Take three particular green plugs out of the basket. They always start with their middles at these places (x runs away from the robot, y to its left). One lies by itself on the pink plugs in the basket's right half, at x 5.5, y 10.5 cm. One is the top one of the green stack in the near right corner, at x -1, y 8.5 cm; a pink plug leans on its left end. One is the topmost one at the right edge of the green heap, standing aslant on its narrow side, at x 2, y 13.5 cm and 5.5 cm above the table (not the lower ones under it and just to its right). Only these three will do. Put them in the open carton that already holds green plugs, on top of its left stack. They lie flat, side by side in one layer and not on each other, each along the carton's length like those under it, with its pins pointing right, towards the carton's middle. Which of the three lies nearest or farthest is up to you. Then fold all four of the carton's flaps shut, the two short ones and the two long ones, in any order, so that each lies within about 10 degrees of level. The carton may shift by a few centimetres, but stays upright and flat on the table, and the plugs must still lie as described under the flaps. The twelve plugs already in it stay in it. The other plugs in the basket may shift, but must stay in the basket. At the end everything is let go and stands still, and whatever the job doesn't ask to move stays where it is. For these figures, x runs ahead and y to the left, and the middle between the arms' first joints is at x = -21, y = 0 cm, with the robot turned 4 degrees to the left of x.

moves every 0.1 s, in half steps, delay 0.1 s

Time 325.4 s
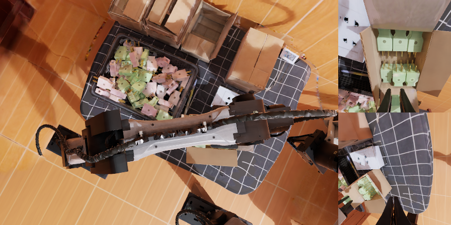C582 R582666253464588531566548442003 L534668262496600500495500400014

L503498492
L501498493
L500498496
hold
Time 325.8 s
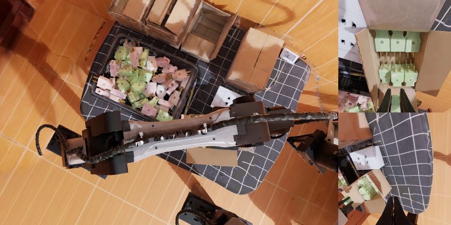C582 R582666253464588531566548442003 L534668261496600500494499400014

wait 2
L497512504494498505490
L493526508488498511490
L493548517481500512490
L492562524478500513490
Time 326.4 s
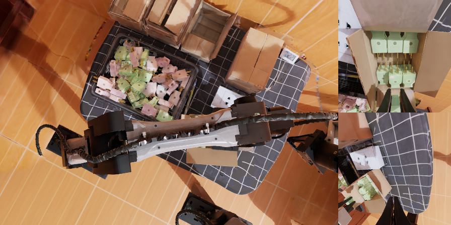C582 R582666253464588531566548442003 L534670260494600496493496400014

L493554530482500509490
L496544527487500505490
L497528513492502502490
L498516505
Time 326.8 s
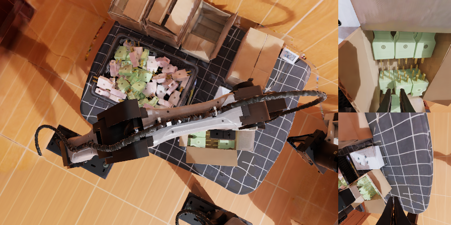C582 R582666253464588531566548442003 L533678264489599488495488401014

L497512504
L495510503
L495510503
L495510503
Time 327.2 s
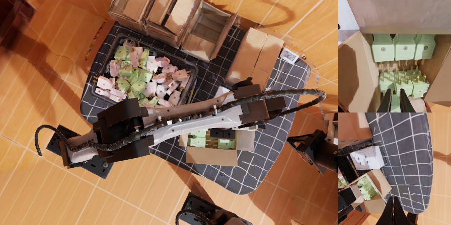C582 R582666253464588531566548442003 L533678264490599487493487401014

L496508504
L497504504
hold
hold
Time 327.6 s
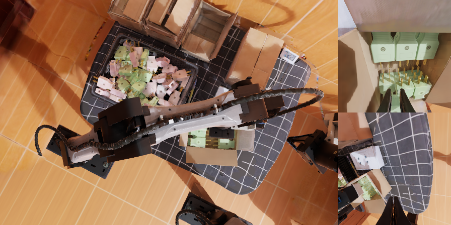C582 R582666253464588531566548442003 L533679264489598487494486401014

hold
hold
L500502504497500499490
L500506509
L499506512
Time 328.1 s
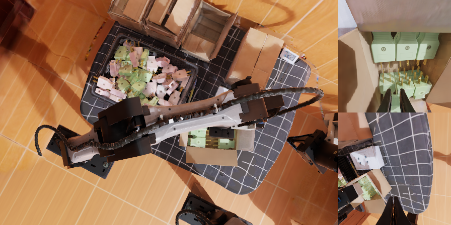C582 R582666253464588531566548442003 L533680265489598486494485401014

L497506513496500502490
L498504510
L500502509
L502498508499502498490
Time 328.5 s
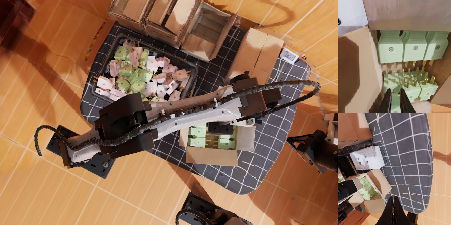C582 R582666253464588531566548442003 L532681267488598485495484401014

L504494509503502496490
L506502504505502497490
L506508499508500498490
L504512498513500498490
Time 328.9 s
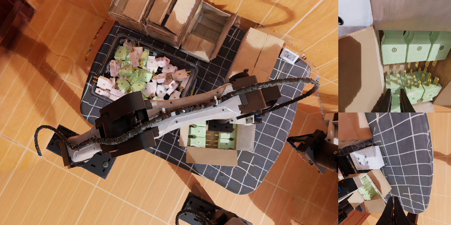C582 R582666253464588531566548442003 L532682268489598484494484401014

L504514503517500498490
L506508504518500495490
L509498504520500495490
L509498504517498494490
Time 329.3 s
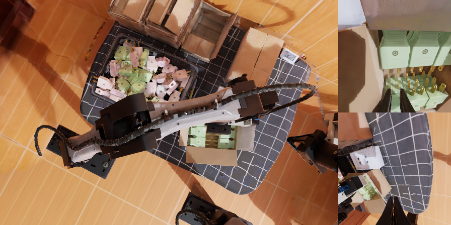C582 R582666253464588531566548442003 L532685268487599488494488401014

L509498504515498495490
L509498504511498495490
L508498503509498496490
L508498503508498494490
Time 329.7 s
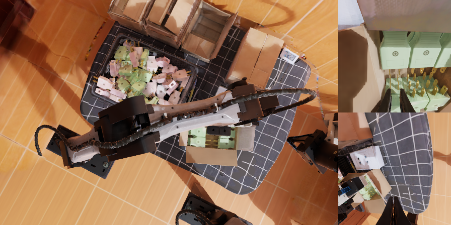C582 R582666253464588531566548442003 L532685268488599492494491401014

L508498503506500495490
L508498503506500495490
L508498503506500495490
L508498503506500495490
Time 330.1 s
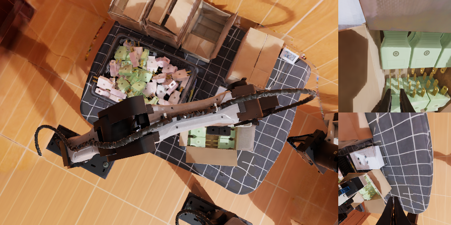C582 R582666253464588531566548442003 L532685268488599492494491401014

L505498502507500496490
L505498502505500497490
L504496500
L504496500
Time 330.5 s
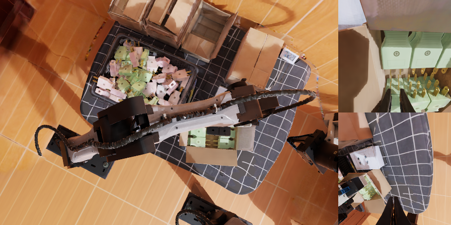C582 R582666253464588531566548442003 L532685268488599493494492400014

L504496500
L504496500
L504496500
L504496500
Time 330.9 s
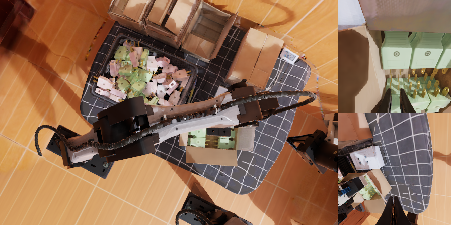C582 R582666253464588531566548442003 L532685268488599494494493400014

L504496500
R494504501501500502496 L504496500501500497514
R488508504 L504496500501500497508
R483514502500500504500 L504496498501500497506
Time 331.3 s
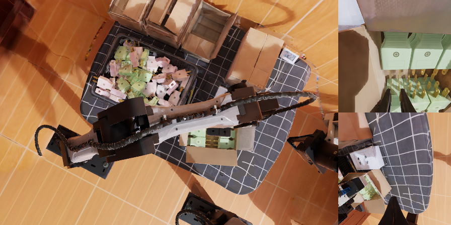C582 R582666253464588531566548442000 L532685267489599494494494400020

R476520501499502507500 L498492501
R466526499499502512500 L494478501
R461530502499502512500 L494464501
R458532501500502513500 L494432501
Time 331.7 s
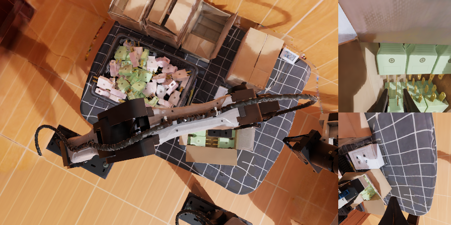C582 R579669253461587531565550442000 L533686267490599495494494400022

R457530504502504513500 L494402501
R462526504503504510500 L479384495496474493500
R464522505502504508500 L455382487492452484500
R471516505503504505500 L421414472488414472492
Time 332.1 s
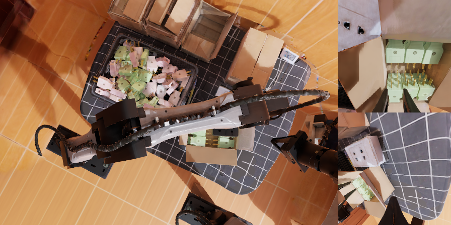C582 R573674252456584530562553442000 L535675268495600496498496400022

R473514505 L410446463484388459492
R475510504 L418474461482368446491
R477508503 L448482463486360436494
R479504504 L469480469487358430495
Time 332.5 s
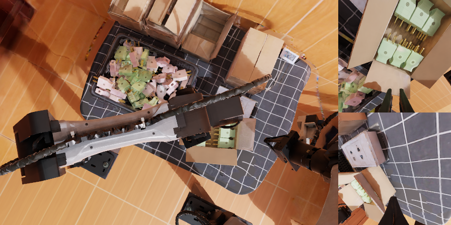C582 R570678253454583530560554442000 L514667262513599495547489412011

R481504503 L478478473487358430500
R483504502 L481478480488370437500
R483504502 L480480492486378442500
R485502501 L492496502490398454494
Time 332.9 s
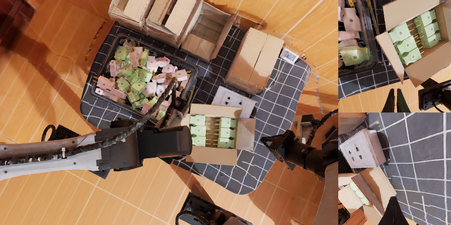C582 R569679253454584531560554442000 L505667255542591509583466455006

R485500501 L497512508491416464494
R485498501 L512524514495442478500
R484498499 L519528515499464485500
R486498498 L523522515501480488500
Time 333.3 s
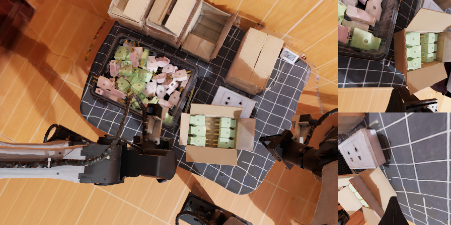C582 R568680254455584531560554442000 L502670254549585522587453489000

R486498498 L522520509503490492500
R486498498 L519514506502494495500
R486498498 L516510505503496496500
R486496498 L511508504
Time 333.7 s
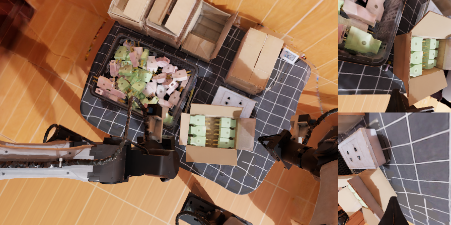C582 R567681254455584531560554442000 L505673255550583524586449494000

R487496497 L507508505
R487496497 L504506504
R487496497 L502506504
R490496498 L502504504
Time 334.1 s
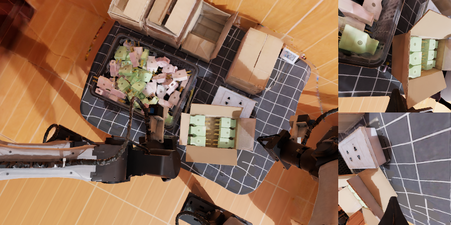C582 R567681254455584531560554442000 L506674255551582524585448495000

R496496500 L500504504
L500504504
L500504504
L499502503
